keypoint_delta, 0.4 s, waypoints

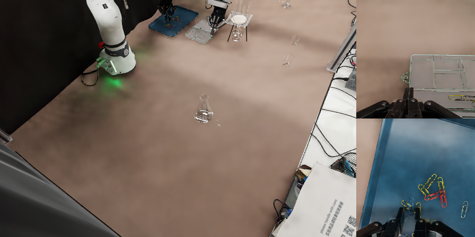R -129 873 1409, 1 100 -1, 93 -1 -37, 20. L 148 872 1221, -35 77 -53, -83 0 55, 2. Camera 900, -6 82 56, 100 7 0

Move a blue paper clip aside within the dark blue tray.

R501506501503500498495500502 L500500500504500498497500503
